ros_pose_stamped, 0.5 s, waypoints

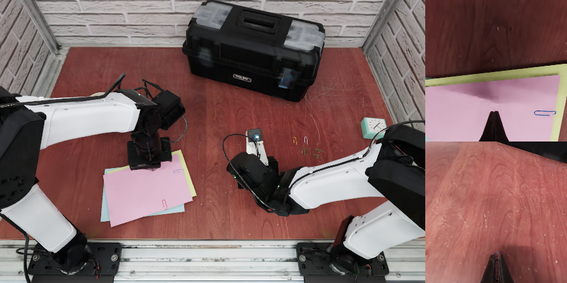R 247 -113 29, 79 6 -61, 11 -99 4, 7. L 225 150 38, 2 8 -100, 18 -98 -8, 0. Camera -118 -6 707, 53 0 -85, 0 -100 0
right_pose: {position: {x: 0.2475, y: -0.1128, z: 0.0288}, orientation: {x: -0.896, y: -0.061, z: -0.439, w: 0.005}}
right_gripper: {position: 0.0066}
left_pose: {position: {x: 0.2252, y: 0.1501, z: 0.0383}, orientation: {x: -0.995, y: -0.092, z: -0.014, w: 0.040}}
left_gripper: {position: 0.0000}

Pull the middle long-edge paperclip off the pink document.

right_pose: {position: {x: 0.2927, y: -0.1748, z: 0.0492}, orientation: {x: -0.888, y: -0.008, z: -0.460, w: -0.001}}
right_gripper: {position: 0.0000}
left_pose: {position: {x: 0.2219, y: 0.1516, z: 0.0393}, orientation: {x: -0.995, y: -0.090, z: -0.008, w: 0.046}}
